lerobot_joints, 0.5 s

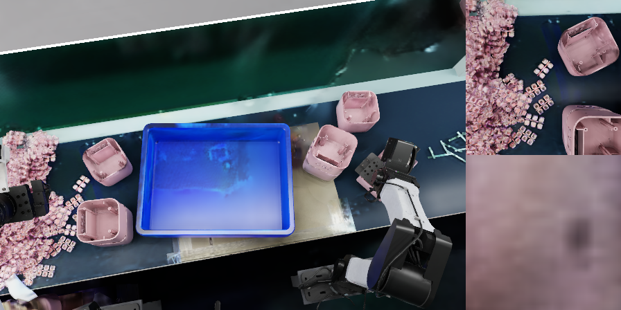R joints -30 86 39 -21 10 23, 246 -488 20, 23 -34 -91, -82 -57 0, 88. L joints 12 77 97 -83 7 11, 282 348 301, 47 -2 -88, -2 -100 1, 87. Camera 45 -34 1051, 31 -5 -95, -17 -99 0
{"right_j1.pos": -30.1, "right_j2.pos": 85.6, "right_j3.pos": 38.8, "right_j4.pos": -21.3, "right_j5.pos": 10.3, "right_j6.pos": 22.9, "right_grip.pos": 93, "left_j1.pos": 12.0, "left_j2.pos": 77.3, "left_j3.pos": 97.4, "left_j4.pos": -82.7, "left_j5.pos": 7.0, "left_j6.pos": 11.1, "left_grip.pos": 92}

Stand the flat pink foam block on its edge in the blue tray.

{"right_j1.pos": -30.4, "right_j2.pos": 79.2, "right_j3.pos": 46.8, "right_j4.pos": -38.2, "right_j5.pos": 8.6, "right_j6.pos": 22.9, "right_grip.pos": 49, "left_j1.pos": 5.7, "left_j2.pos": 79.5, "left_j3.pos": 98.2, "left_j4.pos": -83.4, "left_j5.pos": 11.5, "left_j6.pos": 8.4, "left_grip.pos": 81}
